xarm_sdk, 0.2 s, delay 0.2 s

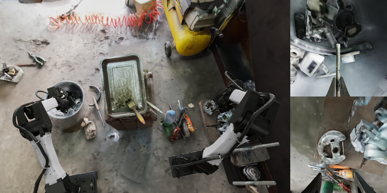R 278 -548 238, 3 -18 -98, -97 -24 1, 52. L 493 391 95, 25 -1 -97, 43 -89 12, 6. Camera 109 -66 1156, 31 -6 -95, -18 -98 0
right.set_servo_cartesian([277.6, -548.0, 237.9, 179.3, -10.8, -76.2])
right.set_gripper_position(477)
left.set_servo_cartesian([493.1, 391.1, 94.9, 173.0, -12.7, 27.2])
left.set_gripper_position(52)

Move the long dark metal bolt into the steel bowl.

right.set_servo_cartesian([277.3, -548.1, 237.8, 179.3, -10.7, -76.2])
right.set_gripper_position(473)
left.set_servo_cartesian([508.1, 400.7, 82.6, 171.4, -14.6, 27.2])
left.set_gripper_position(0)
